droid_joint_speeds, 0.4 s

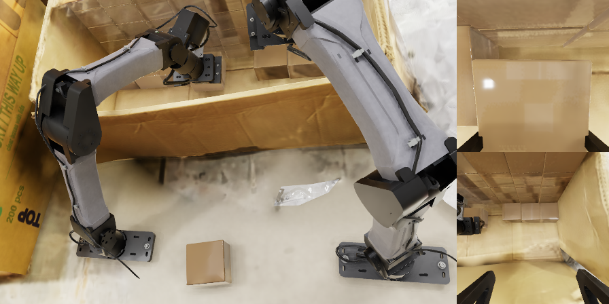R joints 36 96 126 -89 21 30, 317 -148 361, 58 0 -82, 1 -100 1, 91. L joints -26 122 93 -43 -8 -25, 443 126 57, 35 1 -94, 0 -100 -1, 78. Camera -115 -204 853, 38 27 -88, 10 -96 -25

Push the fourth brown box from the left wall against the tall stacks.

[0.00, 0.00, 0.00, 0.00, 0.00, 0.00, 0.00, 0.00, -0.01, -0.03, 0.03, 0.00, -0.01, 0.00]
